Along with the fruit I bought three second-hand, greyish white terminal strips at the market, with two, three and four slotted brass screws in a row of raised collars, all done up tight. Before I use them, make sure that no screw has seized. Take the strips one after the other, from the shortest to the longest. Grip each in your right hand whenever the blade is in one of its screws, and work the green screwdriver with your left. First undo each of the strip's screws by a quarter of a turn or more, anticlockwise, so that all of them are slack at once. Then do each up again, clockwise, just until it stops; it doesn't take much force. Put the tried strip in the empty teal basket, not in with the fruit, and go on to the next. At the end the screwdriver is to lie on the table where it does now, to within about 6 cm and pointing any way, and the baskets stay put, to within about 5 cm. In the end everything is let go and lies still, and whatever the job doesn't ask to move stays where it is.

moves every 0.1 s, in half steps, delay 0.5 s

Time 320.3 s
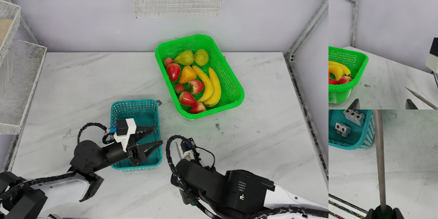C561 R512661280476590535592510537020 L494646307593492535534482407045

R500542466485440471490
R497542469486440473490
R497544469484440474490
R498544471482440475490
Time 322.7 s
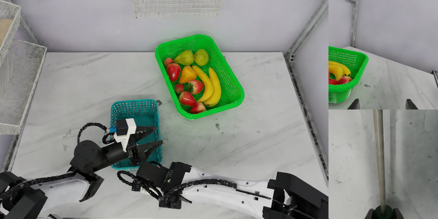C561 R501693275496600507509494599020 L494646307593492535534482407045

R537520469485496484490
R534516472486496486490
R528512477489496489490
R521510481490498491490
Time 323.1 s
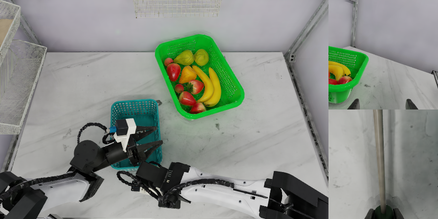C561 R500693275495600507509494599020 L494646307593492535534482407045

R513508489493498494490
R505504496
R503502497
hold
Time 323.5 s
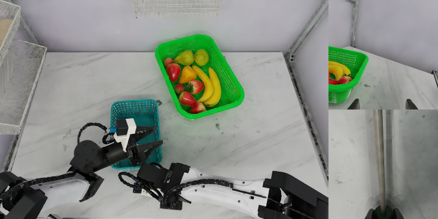C561 R503695273499600503507497600020 L494646307593492535534482407045

hold
hold
hold
hold
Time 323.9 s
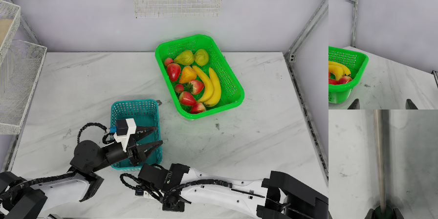C561 R504695271500600501506499600020 L494646307593492535534482407045

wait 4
R500502500500500500531
R500502500500502500531
R501500502500502500525
R495494508
R495494508
R495494508
R495454508
R495414510
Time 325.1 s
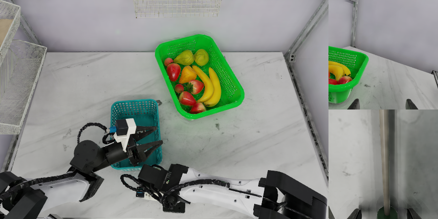C561 R505697270502600499506501600049 L494646307593492535534482407045

R493376511506500504500
R484348515508500510500
R488378513509502512500
R497422510507502508500
R504460505505502502500
R499472509506502504500
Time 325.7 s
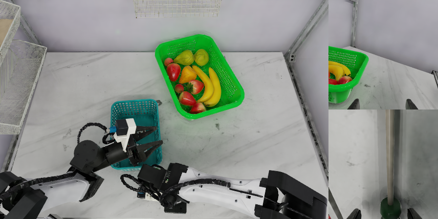C561 R506691269506600497506503600050 L494646307593492535534482407045

R490472512507502508500
R486474514508502510500
R485476512508500510500
R491484510507500508500
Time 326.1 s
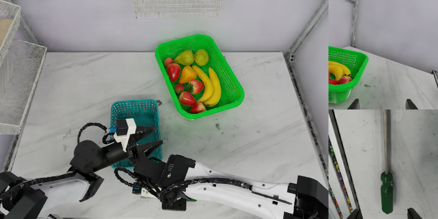C561 R506679270505600497506502600050 L494646307593492535534482407045

R494492507504500505500
R496500506
R497502503
R498502501
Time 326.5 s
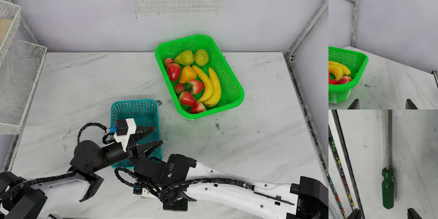C561 R505678270504600498506502600050 L494646307593492535534482407045

hold
hold
hold
hold
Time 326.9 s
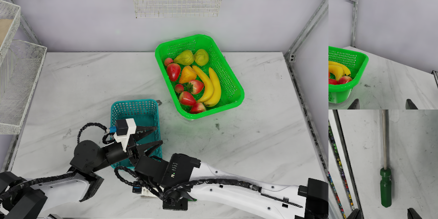C561 R505676271501600500506500600050 L494646307593492535534482407045

hold
hold
hold
hold
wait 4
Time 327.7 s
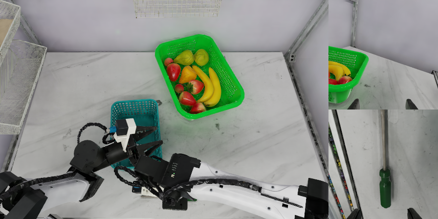C561 R504676271501600500506500600050 L494646307593492535534482407045

hold
hold
hold
hold
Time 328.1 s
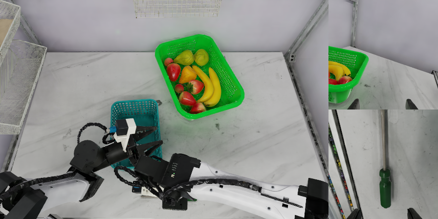C561 R504676271501600500506500600050 L494646307593492535534482407045

hold
hold
hold
hold
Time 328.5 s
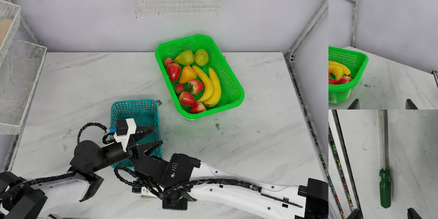C561 R504676271501600500506500600050 L494646307593492535534482407045

done
